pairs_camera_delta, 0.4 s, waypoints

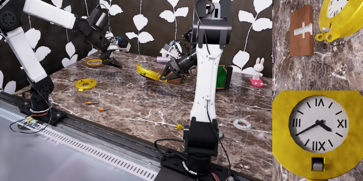R 112 -50 964, -75 51 43, 55 10 83, 21. L -58 -139 1044, 71 48 52, -33 87 -36, 79. Camera 527, -1 -88 -48

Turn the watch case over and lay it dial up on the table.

R: position x=-3 y=+29 z=+16 rotation rx=+11.6 ry=-6.7 rz=-16.1 grip=-14 | L: position x=+1 y=+2 z=+0 rotation rx=-0.2 ry=+0.4 rz=+0.1 grip=+1
